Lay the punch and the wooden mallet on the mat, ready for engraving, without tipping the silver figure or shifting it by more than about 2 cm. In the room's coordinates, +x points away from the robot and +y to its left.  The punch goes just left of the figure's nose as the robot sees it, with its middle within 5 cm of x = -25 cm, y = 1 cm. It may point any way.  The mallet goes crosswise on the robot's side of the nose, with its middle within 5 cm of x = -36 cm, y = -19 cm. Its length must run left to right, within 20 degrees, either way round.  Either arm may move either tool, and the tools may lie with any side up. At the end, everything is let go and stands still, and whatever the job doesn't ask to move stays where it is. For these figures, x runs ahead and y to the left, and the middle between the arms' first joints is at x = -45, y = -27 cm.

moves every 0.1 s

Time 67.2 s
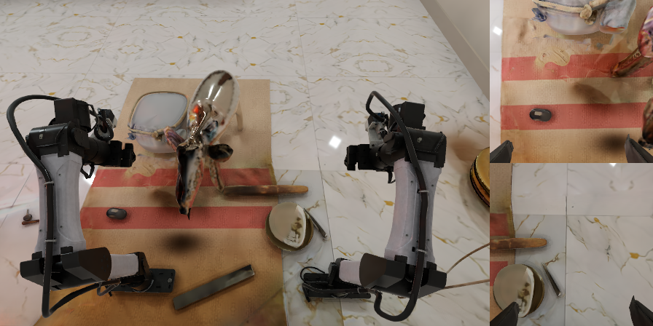C556 R581655351501589546600501496092 L407656358501589546600500498092

R495505501499496500500 L492505499499496499500
R491509503499493499500 L484510497498493498500
R484515505498487499500 L473518495496487498492
R478518507498482499500 L468522495496483498492
R481515505498484500500 L474518496497485499495
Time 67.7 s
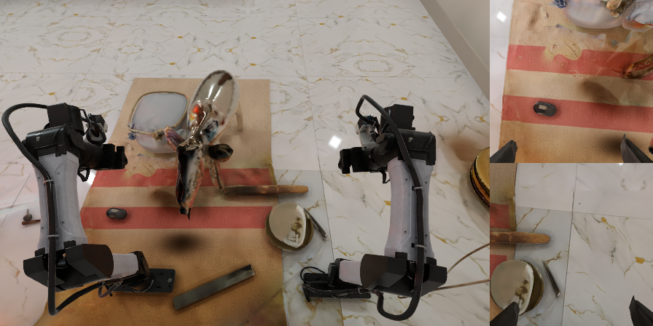C556 R577660352498590543600500506092 L399662356497591542599499511085

R479516506498483500495 L472518494497484499494
R476518507498481501495 L468520494496482499495
R478516506498483501500 L472517494496484499500
R478517506498482501500 L471520494496483499495
R476517507499481500500 L467522494496481499495
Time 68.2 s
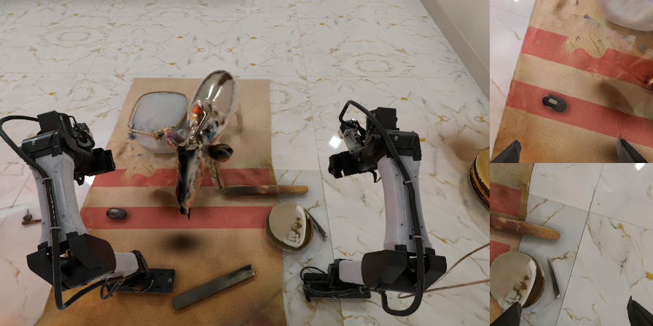C556 R571666354491592539597500524088 L388668355489592537595498531077

R478515506498483501500 L471520494496484498500
R477517505498482501500 L470521494495483498495
R476518506498481500500 L467523494495481498495
R478516505498483500500 L471520494496484498500
R477517505498482500495 L470522492496483498495
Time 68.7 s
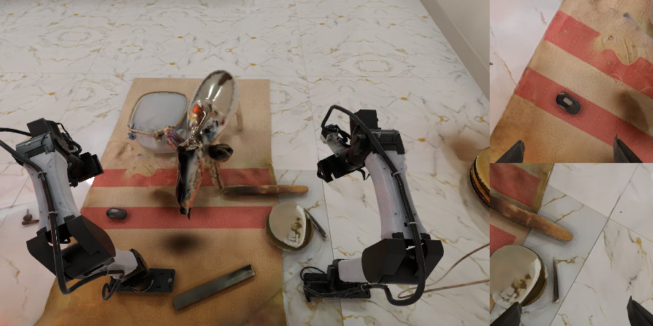C556 R564673357485593533590499543087 L376676353484594529586498551071

R476519506498481500495 L467522492496481498495
R478516504498483501500 L472520493496484498500
R478518504498482501500 L471522492495483497495
R476518505499481500500 L468523492496481497495
R477516504498483500500 L472520493497483497500
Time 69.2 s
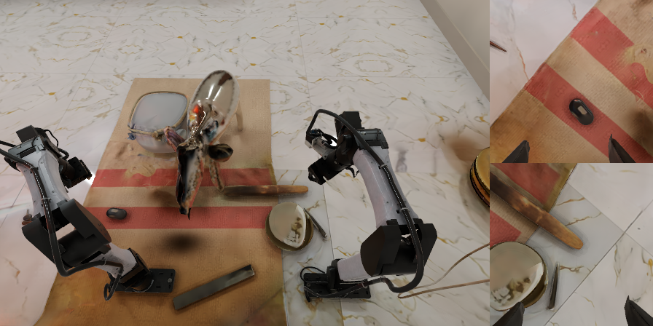C556 R558681360481594527580499560083 L364684351482596521573499569064

R477518504498482500500 L471521492497482497495
R476519505498481500500 L468521492497481497495
R479516503498483501500 L471518493497483497500
R478518503498482500495 L469518494497482498495
R476518504499481500495 L464515496499481499495
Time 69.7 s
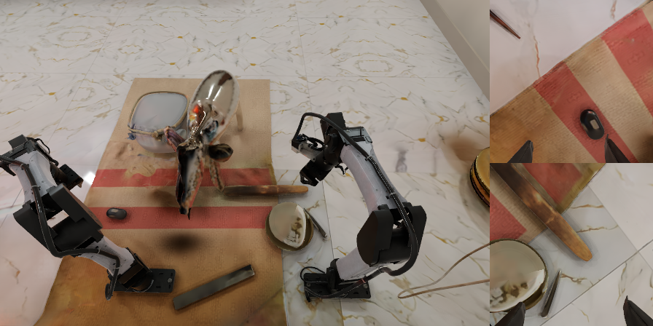C556 R551687362478596520567499575080 L354694348484598512556499583056

R478516503498483500500 L467511497500483500500
R478518502498482500500 L466513495499482499495
R476519504498481500500 L463514496499481499495
R478516503499483500500 L467512496500483499500
R478517503499482500500 L466515495499482499500
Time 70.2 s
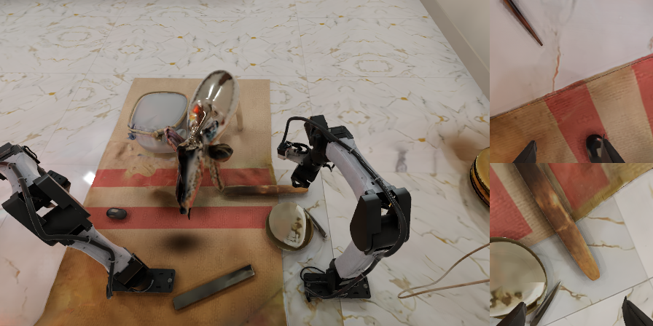C556 R545695364478597512550501586079 L343701346487599506537500593051

R476516505500481500500 L463515496500480499500
R479514504499483500500 L467512496500483499500
R478515505500482500500 L467515494499482498500
R477513508501481500500 L464516494500480498500
R478509508502483500500 L469514495500483498500
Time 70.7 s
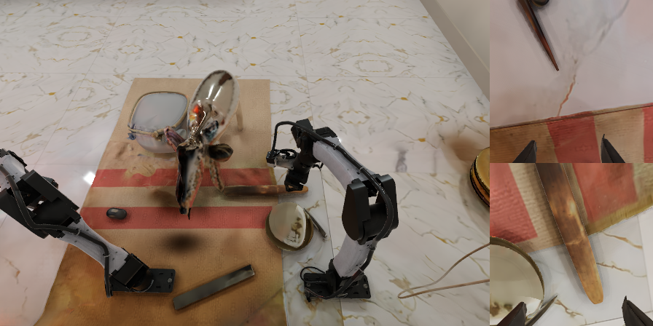C556 R538704365479598504532503595079 L330708346489599502516499599051

R478509509502483500500 L470517493499482497500
R479508510503484500500 L471515494500483497500
R479508511503484500500 L470515495500483498500
R485505508503488500500 L480510495500487498500
R487502508503489500500 L483508497501489499500
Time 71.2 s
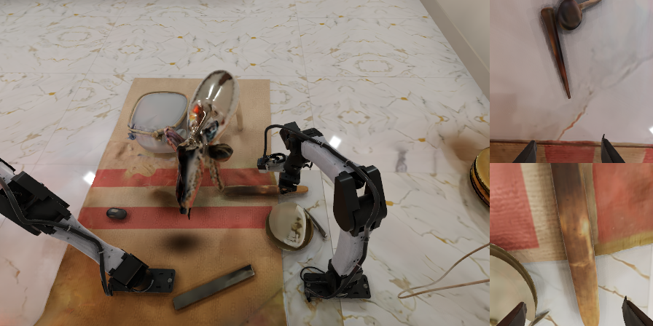C556 R533709366480598500516504599079 L321714344493600499497501600051

R488501508503490500500 L484506498501491499500
R488503507503490500500 L483508497501491499500
R489503506503491500500 L486509496501491498500
R490502507503492500500 L488508497501492498500
R490502506502493500500 L489506498501493498500
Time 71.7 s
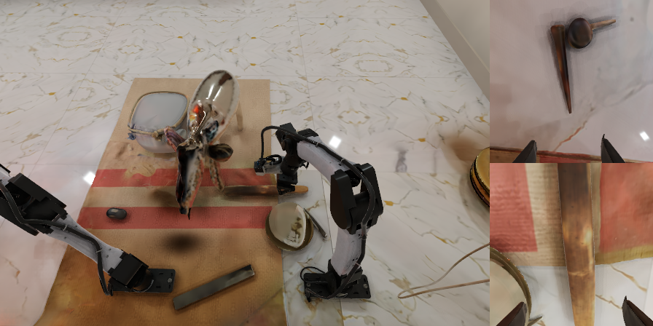C556 R531711366481598498508503600079 L316717343494600498488501599051

R490502506502493500500 L489506498501494499500
R490500507503493500500 L489507498501494499500
R490499508503494501500 L490506498501494499500
R492498508503495501500 L492505498501495499500
R492497507503496501500 L495503498501497499500
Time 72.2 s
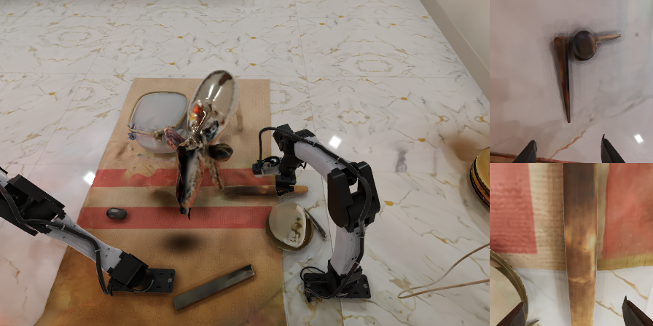C556 R530713367481598497503503600079 L314718343495600498484501599051

R493497507503497501500 L496502498501498499500
R493497507503497501500 L496502499
R493497506502497501500 L496502499
R494497506502498501500 L497502499
R495497505 L499502499
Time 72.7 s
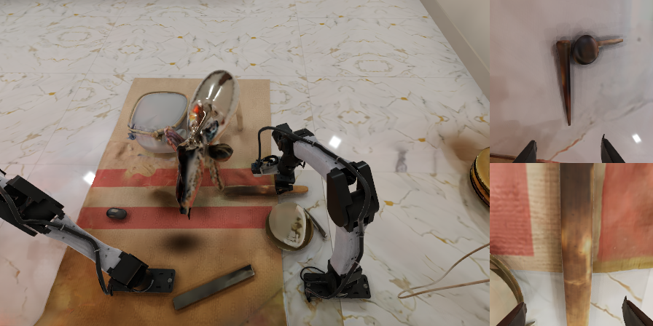C556 R529712368481598499502502600079 L313719342495600498482501598051

R497498503
R498499502
hold
hold
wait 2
R491512500 L492510497500498500485
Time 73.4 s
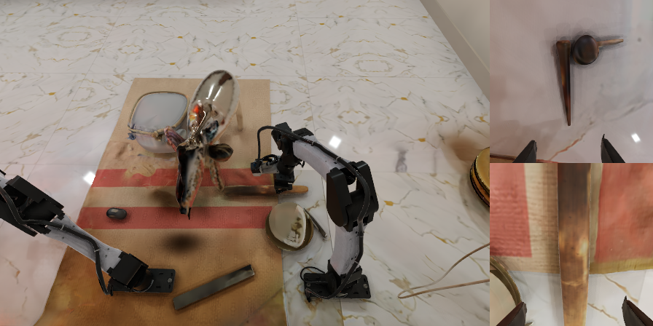C556 R528712369480598500501500600079 L313719343496600499482501598048

R483525500 L484520493500497500485
R481534495 L481527490500496499493
R488538490495502498500 L483527491500496500500
R494538488494503497500 L485523495
R499530489495503497492 L490515499
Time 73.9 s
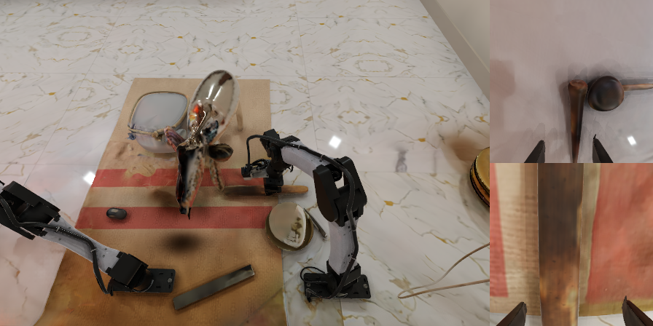C556 R519723371479598502497497600077 L307730339497600498477501597037

R502523488495503497492 L494510500
R505516489496503498487 L496505500501500501493
R506513490496504498491 L498503500500500501493
R507511489496503498485 L499502500500500500492
R506510490496503498488 L500502500500500500495
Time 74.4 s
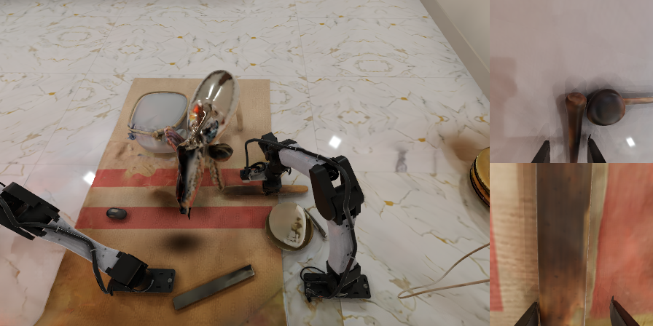C556 R518726371479598502498498600055 L306731339497600498477501597028

R506509490496503498494 L500502500
R506509491496503498500
R506508491496503498500
R505507493497502498500
R504504495498502499460 L501501500500500500474
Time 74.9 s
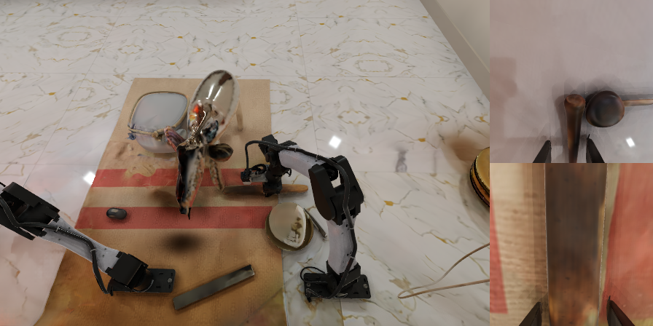C556 R519727369480598500499500600045 L305731339496600499477500597018

R503502497499501499460 L501501500500500499474
R502501498500501499463 L502502499500500499492
R502501498500500499463 L501501499500500499492
R502501498500500499463 L502501499499500499492
R504489497 L501491499
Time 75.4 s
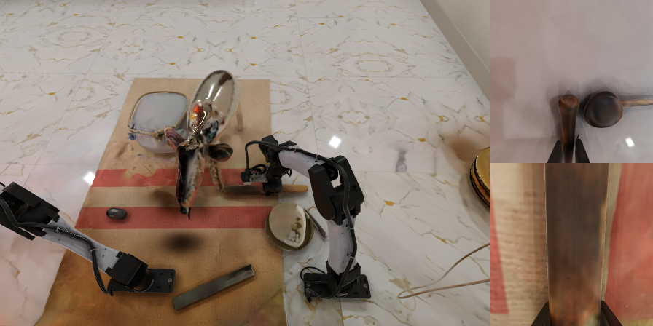C556 R519728369480598499500501600038 L305731339496600499476500597010

R506476495 L500480500
R505456493 L498464501
R502437496504500502490 L493451503502500503492
R494441508508500505490 L492462504502500504492
R488452518512500508490 L492478504502500505492
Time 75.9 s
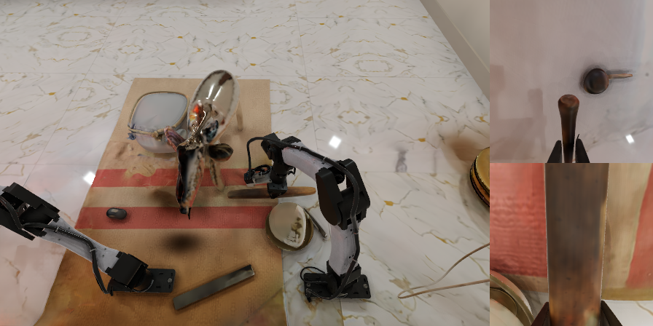C556 R523719362485599492501508600038 L306720339498600498476501597010

R489468517510500507490 L497492502
R491476512507499505490 L498494501
R492476511507499505490 L499494501
R491476512507499505490 L499494501
R492478511506499505490 L498494501
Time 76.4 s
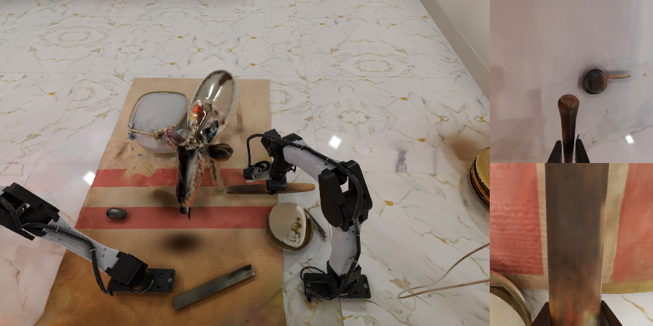C556 R522715365483599497501503600038 L305720339497600498476501597010

R494483508505499504490 L499494501
R496491502502499502490 L498494501
R498498499 L498494501
R498500499 L498494501
R498500499 L498494501
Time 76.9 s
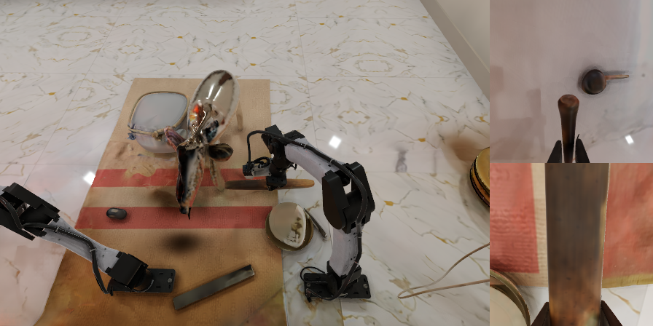C556 R521712366481598500501500600038 L305719339497600499476501597010

L499495501
L499496501
L500497501
L500497500
L500498500
L500498500
hold
hold
L500498500
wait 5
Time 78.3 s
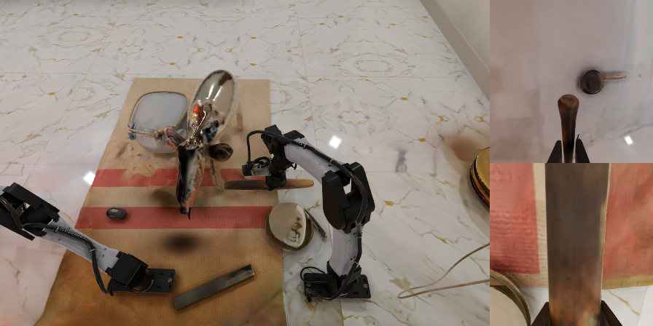C556 R521711366481598500500500600038 L305719339496600499476500597010

hold
hold
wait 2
R498490496 L514499500
R496479492500498500490 L527498500
R493472486 L539497500
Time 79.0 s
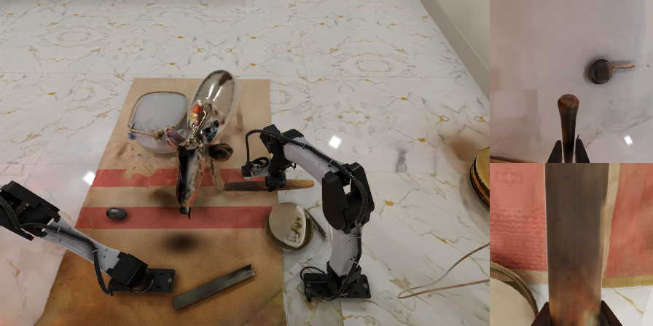C556 R520709363482598497499503600038 L309717338496600499475500597010

R492468482503498501490 L544498501
R491465478503499501490 L548502504
R493472484503500501490 L537506503
R494479482503502501490 L536507502
R495483475502503500490 L538507501
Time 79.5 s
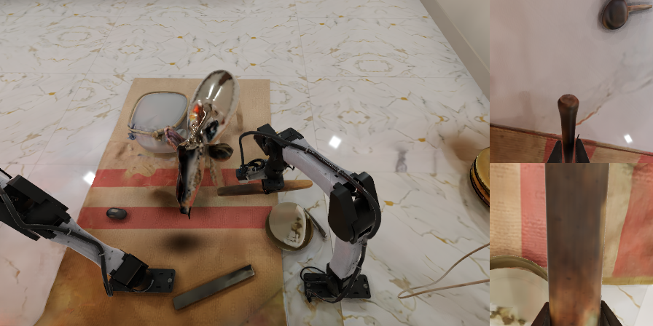C556 R516698355481598498493501600038 L325714337495600500476499597010

R495484466501503499490 L546506500498500497492
R500491471500504498490 L535504502
R501497471499505497490 L535505502
R501501468498506497490 L538507501
R499500462499505497490 L546507500
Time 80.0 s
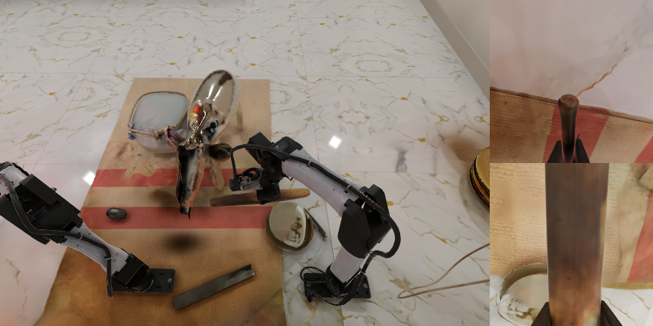C556 R511693343480598498491500600038 L341712337496600500476499597010

R501499471500506497490 L535506501
R500501472500506497490 L535507500
R498504471499507496490 L538509499
R495505465499507496490 L546508498
R498504475500507497490 L534507499
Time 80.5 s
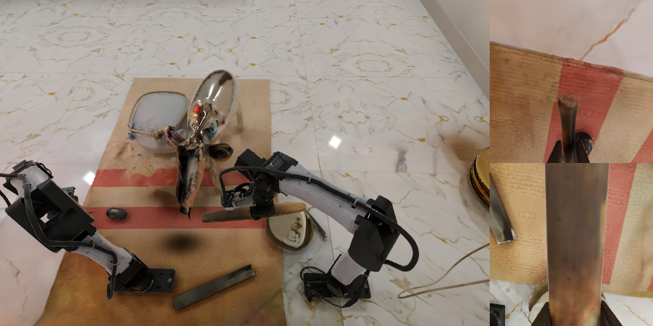C556 R506691329480598497491501600038 L356711338496600501477499597010

R495506477500508497490 L533508499
R491508478501509497490 L538510498498498499492
R485510473501508496490 L546510498497499498492
R491509481501508496490 L534508498497499499492
R489511485501509496490 L533509498497498499492
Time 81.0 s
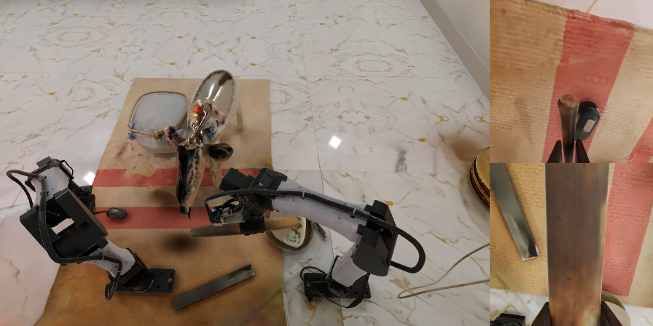C556 R499691318480598497493501600038 L370710338495600502478497597010

R483514488501510497490 L538511496496498498492
R476517484501510497490 L545510496496498498492
R482516490501509496490 L533510496496497499492
R480516494501509496490 L533511495496497499492
R474515497503509498490 L538512493495497499492
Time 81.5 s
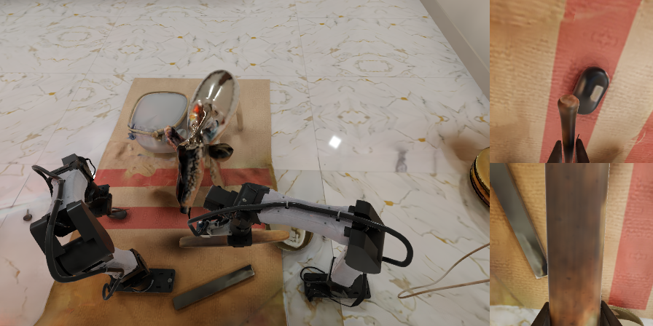C556 R490695311482598497497503600038 L385710339495600503478495598010

R468518494503509499490 L545512493495498499492
R477516496502508498490 L533511493495497499492
R479519500502508498490 L532514493495495499492
R477523503503507499490 L536516493495496499492
R473528502503506499490 L543517492495497499492
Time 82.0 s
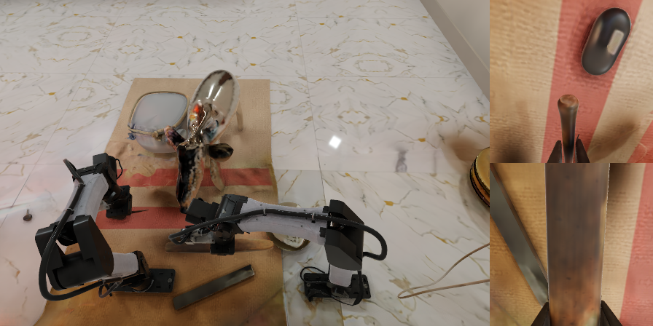C556 R479702307481598497500503600038 L401711339495600503480496598010

R482524502502506498490 L531514493495496500492
R488528507502504499490 L529519493495495500492
R491532512503502500490 L532525494495495500492
R495539514503501499490 L535528493495496500492
R506541511502501495490 L527524492495495501492
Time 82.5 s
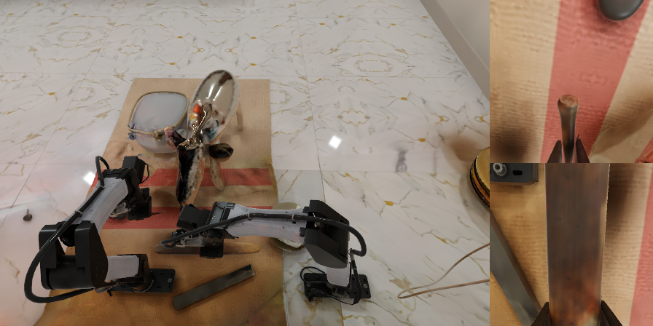C556 R470711308476597499501501600038 L415715339496600504480495598010

R512541510501500493490 L516527491494495501492
R512536510502500495490 L509531491494496501492
R512534510502501495490 L506533489493498501492
R514532509501501495490 L505530488492499501492
R513529509501501495490 L504526488492499501492
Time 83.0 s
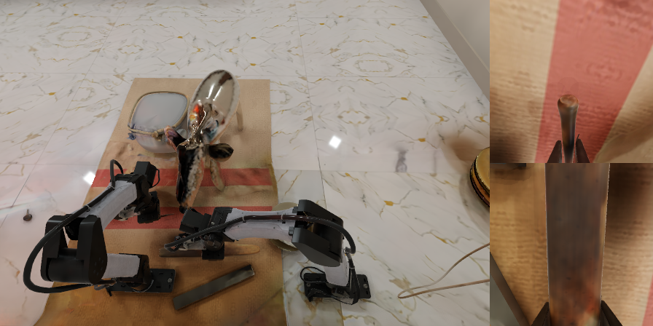C556 R471719308477597499499501600038 L419722339497600504476495597010

R513526509501502495490 L503524489493500501492
R513524508501502495490 L503522489493500501492
R513524507501502495490 L503522488493500502492
R513525507501502495490 L503522488493500502492
R513525507501502495490 L502522488493500502492
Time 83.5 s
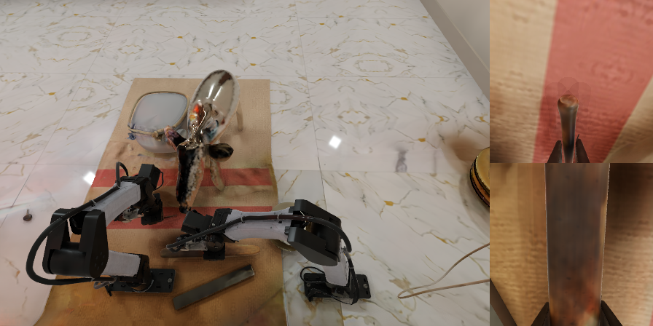C556 R471723309477597499498501600038 L420726340497600504475495597010

R513522507501502495490 L501518488493501502492
R513519507501502495490 L500516487493501502492
R512517507501502495490 L500514488494501502492
R512516507501502495490 L499513488494501502492
R511513506501501496490 L499513488494501502492
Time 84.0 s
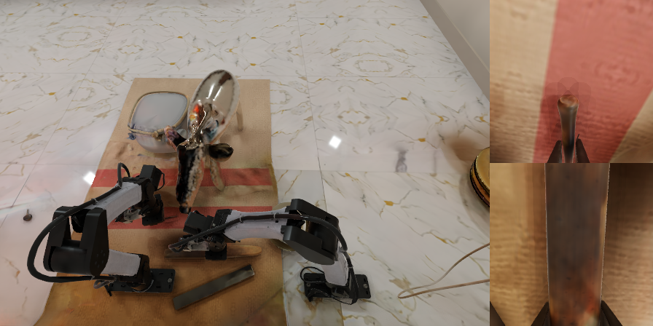C556 R473726310480598498499501600038 L420728339496600503475496597010

R507507504 L499513489494501502492
R502502503 L499510491495500501492
R501501502 L499505495
L500502498
hold
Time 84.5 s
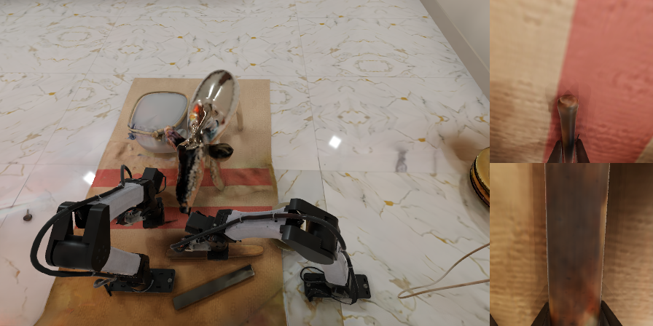C556 R474727310481598499499501600038 L420730337495600499476500597010

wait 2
R501500501500501499522 L500501499499500500525
R501500501500501499522 L500501499499500500525
R501500501500501500518 L500501500500500500517
hold
R500500497
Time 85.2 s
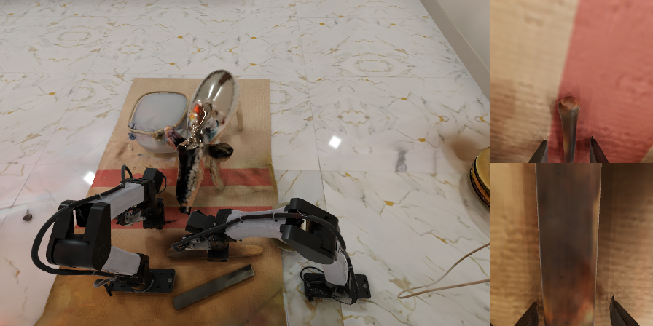C556 R474728311481598500500500600058 L420731336495600498475501597032

R500500497
R500489497 L500488500
R500478498 L500477500
R497460499500500501515 L500460505502501500513
R489442502501500505515 L501448513505501500513
R482429504502500509512 L501444515507501499512
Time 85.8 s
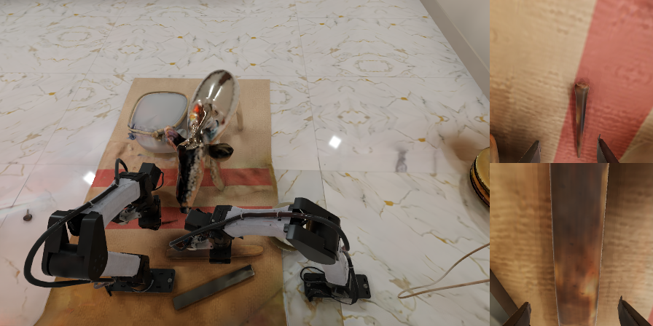C556 R478720310489599498500502600073 L420720334495600494475504597046

R482427503502500510506 L501444513506500499506
R485447503502500508500 L501461512506500499500
R488467502502500507500 L501478511505500499500
R492481500501500505500 L501490506503500500500
R494484500501500505500 L501492505
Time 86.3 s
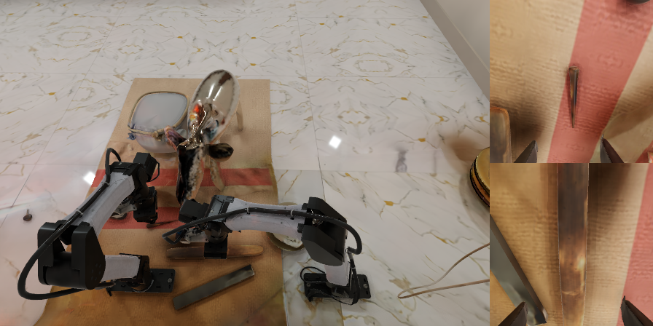C556 R475709311485599499500501600077 L420710336495600497476502597050

R493484500501500505500 L501492506
R494484500501500505500 L500492506
R494485500501500505500 L500494504
R495488500501500504500 L500496502
R497493500 L500497501
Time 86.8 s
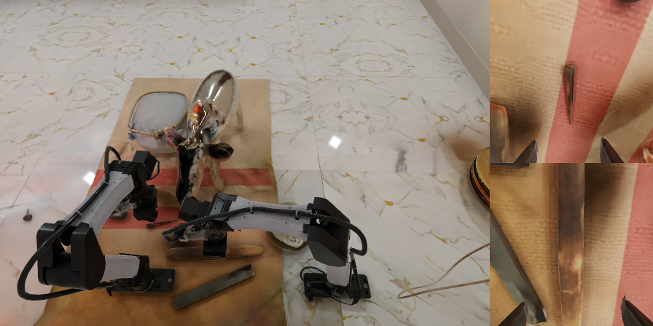C556 R474705311481598500500500600077 L420708337495600498476500597050

L500498501
hold
hold
hold
hold
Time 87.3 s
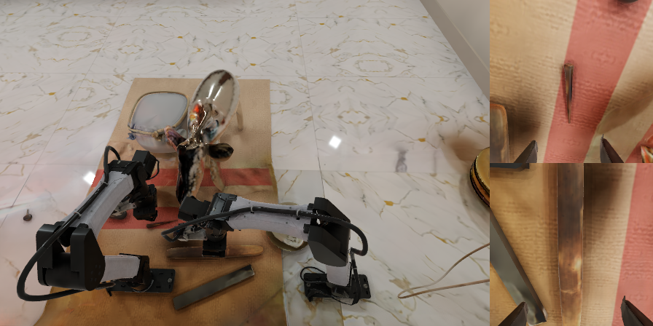C556 R474705311481598500500500600077 L420708337495600499475500597050

hold
hold
hold
hold
hold
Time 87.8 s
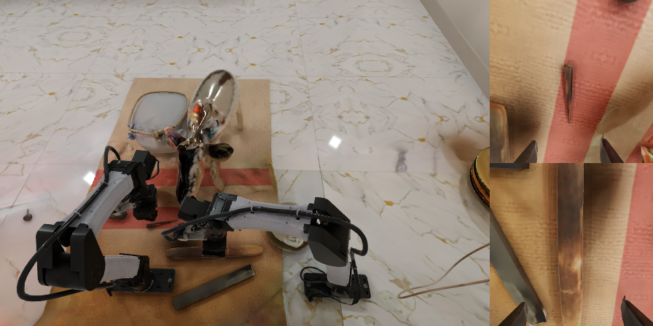C556 R474705311481598500500500600077 L420708337495600499475500597050

hold
hold
hold
hold
hold
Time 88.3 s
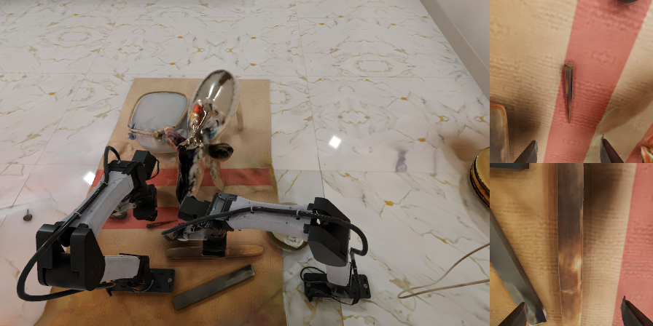C556 R474705311481598500500500600077 L420708337495600499475500597050

done
